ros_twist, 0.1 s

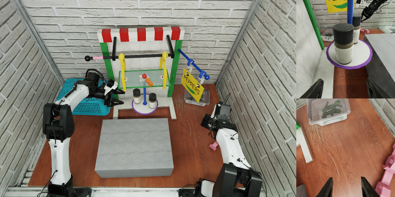R 332 -381 146, 60 -10 -79, -38 -91 -18, 44. L 459 87 191, -1 -96 -27, -100 1 -1, 67. Camera -115 -57 903, 62 0 -78, 0 -100 1

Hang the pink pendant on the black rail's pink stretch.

right_twist: {linear: {x: -0.008, y: -0.085, z: -0.017}, angular: {x: 0.03, y: 0.19, z: -0.28}}
right_gripper: {position: 0.044}
left_twist: {linear: {x: 0.000, y: 0.000, z: 0.000}, angular: {x: 0.00, y: 0.00, z: 0.00}}
left_gripper: {position: 0.068}
